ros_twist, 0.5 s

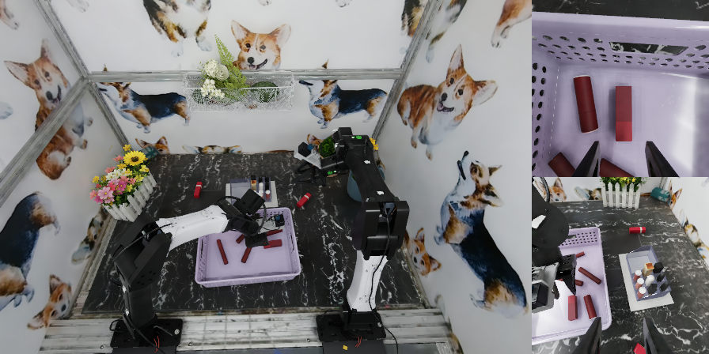R 403 -164 249, 9 83 -54, 100 -10 1, 37. L 272 -54 70, 7 -49 -87, -99 -14 0, 40. Camera -129 -44 889, 64 -2 -77, -3 -100 0

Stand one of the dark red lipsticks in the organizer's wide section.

right_twist: {linear: {x: 0.000, y: 0.000, z: 0.000}, angular: {x: 0.00, y: 0.00, z: 0.00}}
right_gripper: {position: 0.037}
left_twist: {linear: {x: 0.001, y: -0.021, z: -0.056}, angular: {x: 0.00, y: 0.00, z: 0.00}}
left_gripper: {position: 0.040}
